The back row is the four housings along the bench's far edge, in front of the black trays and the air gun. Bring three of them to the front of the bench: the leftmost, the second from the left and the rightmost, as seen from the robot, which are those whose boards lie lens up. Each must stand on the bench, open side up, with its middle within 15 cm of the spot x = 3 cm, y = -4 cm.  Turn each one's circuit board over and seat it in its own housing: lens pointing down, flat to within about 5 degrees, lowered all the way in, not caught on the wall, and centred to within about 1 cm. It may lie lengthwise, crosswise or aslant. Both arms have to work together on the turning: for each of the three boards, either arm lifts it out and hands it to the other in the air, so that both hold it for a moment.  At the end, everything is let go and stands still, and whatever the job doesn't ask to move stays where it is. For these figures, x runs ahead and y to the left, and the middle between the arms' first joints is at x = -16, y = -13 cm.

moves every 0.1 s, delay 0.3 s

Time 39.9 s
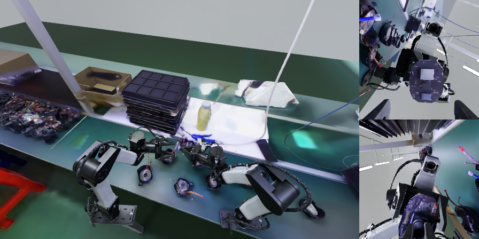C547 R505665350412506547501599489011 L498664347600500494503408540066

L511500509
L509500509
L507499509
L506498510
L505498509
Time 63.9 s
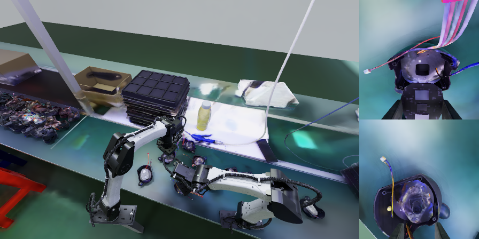C547 R511691313484595526579496561032 L485691354499600496576498434040

R497510503499500503500 L509516509503500497490
R500510502 L507513507503500498490
R501510501 L507508507503500498490
R501510500 L506507506
R502510500498501502490 L506506505
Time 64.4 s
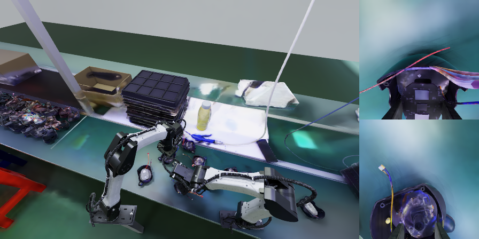C547 R509694314482594527578497562032 L486697354499600497575498434040

R502510500498501502490 L506505505
R501508499498501501484 L506505505
R498504499498500502490 L506505505
R497502499499500502488 L505504504501500499514
R498501499499500501493 L504502503
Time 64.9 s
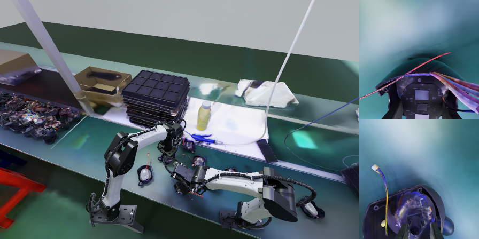C547 R511696314482595527579497561018 L486698354500600498575498434040

R500497499499500500495 L503500502
R500493499 L502500501501500500494
R501482500 L502496501500500500494
R501470500499501501490 L501492501
R500454504497503506490 L500481501
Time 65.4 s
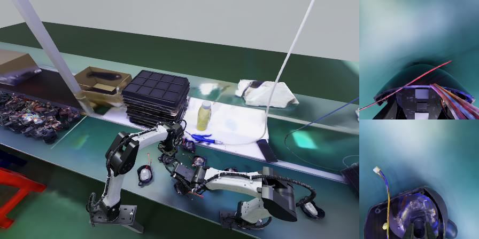C547 R510696314481594527579499562011 L487699355501600498575498434051

R500441508496505510490 L499471500
R501435510495506514490 L497469496498499497500
R502436508494506516490 L495471493495498495500
R503445504493505514490 L492474490494497494500
R503447504491506516490 L496471490493496488500
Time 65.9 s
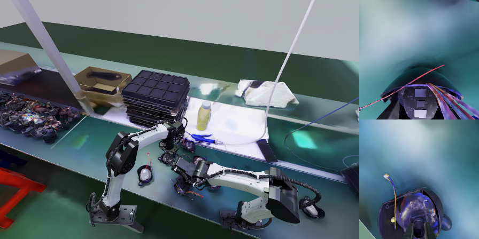C547 R508684318474593524581508557011 L490694358503600501575498434047

R501446505491507518490 L496468492493494482500
R501453502492506516490 L497468493495494482500
R500457502492507518490 L498469491494494479518
R499461503491507521490 L503471491493494476518
R499468508490509524490 L505472492492493472510
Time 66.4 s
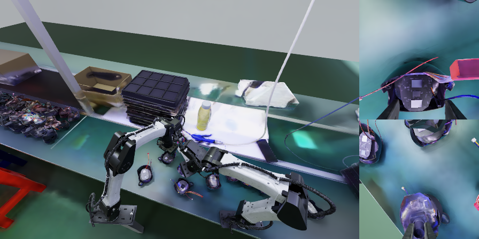C547 R509669324459589521583527548011 L488691356513599493578486439047

R496473511490510527490 L506470494493493470500
R492480511491510529490 L508467494494493469500
R490486511491509529490 L511465495495493468500
R488485513492509530490 L512464495495492467500
R486481515494510532490 L511464496494492467500
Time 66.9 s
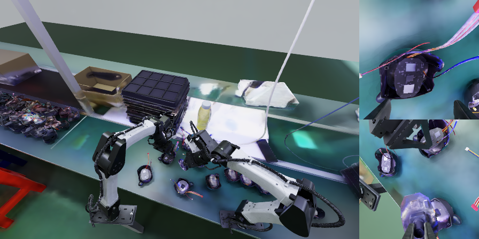C547 R510664329442580516580551532011 L487687353537591484577460451065

R486478517495510533490 L510463496494492466500
R486475518495510533490 L510462497495492466500
R487473520496510533490 L510460497495492466500
R487472520496509533490 L510458498496492466500
R488473520496509532490 L510457499497492466500
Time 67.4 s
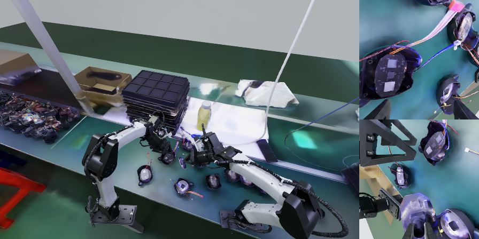C547 R510670334425564517566575510011 L488683351565573481566433467065

R488474521496509532490 L508457498497492466500
R489477522496509532490 L507456499497492465500
R490479521495509530490 L506456501498493466500
R492474517499507524490 L505459503501496473500
R492470516501506523490 L505458504503497475500
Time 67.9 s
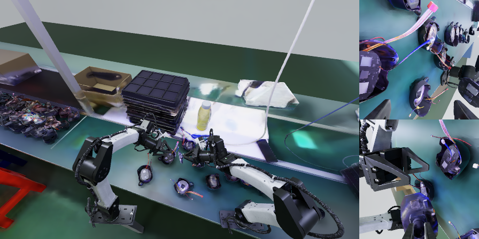C547 R508671341412540524539592492011 L489678349587547485545412484065

R493470514502505521490 L503459503504497477500
R495478513500505519490 L501461500503497477500
R497480511500504516490 L500462502504498480500
R497479510501504516490 L500460503505498479500
R498479511501504515490 L499458502506497478500
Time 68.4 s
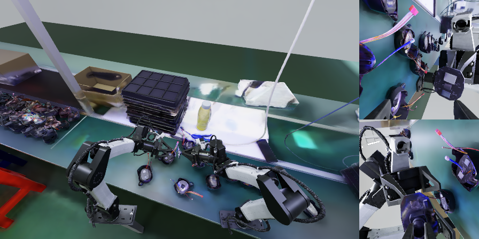C547 R506670346408523531518597482011 L491675349596525491525403496065

R498482509502504512490 L498463500506498481500
R499482507502503509490 L498467500507499484500
R500482505504502507490 L497472500507500488500
R500484504503502505490 L497477498507501491500
R500487504503502504490 L496481497507502494500
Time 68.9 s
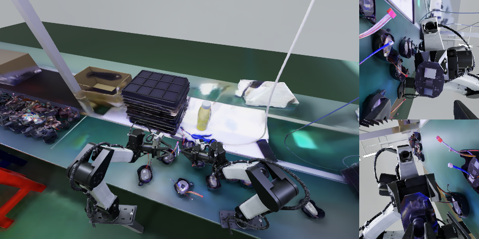C547 R506669348407513534506597478011 L492669350600507497507400501065

R500489504502502504490 L496487497506502496500
R500491503502501503490 L496491496506501497500
R500494502 L496493497505501498500
R501497502 L496495498504501499500
R501498502 L497496499503500499500
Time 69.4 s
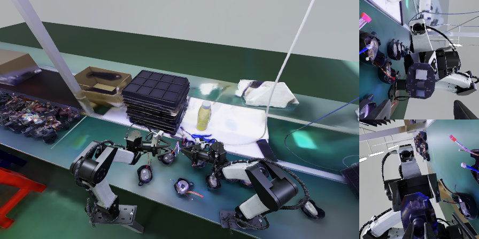C547 R505666349406508534502598481011 L492664350600500497500400499065

R501499502 L499497499
L500498499
hold
hold
hold
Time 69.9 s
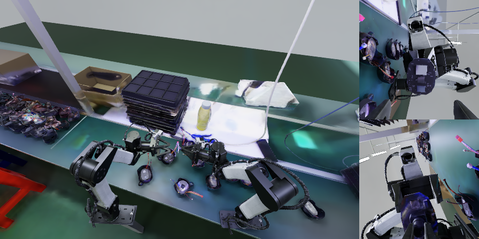C547 R506665349407507535501598481011 L491663349600499497499400496065

L503499500
L506500500
L513500501501500500500
L518501502
L518501502
L518501507
L516500511
L517500511502497500500
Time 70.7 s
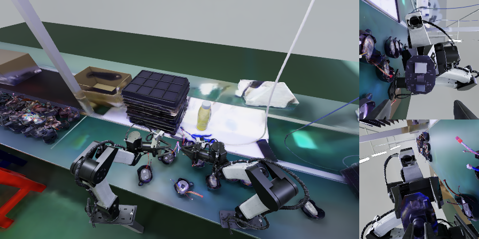C547 R506665349407507535501598481011 L494664347600499494499400496065

L514500510
L513500510
L513501510501497501500
L514501509
L513502509
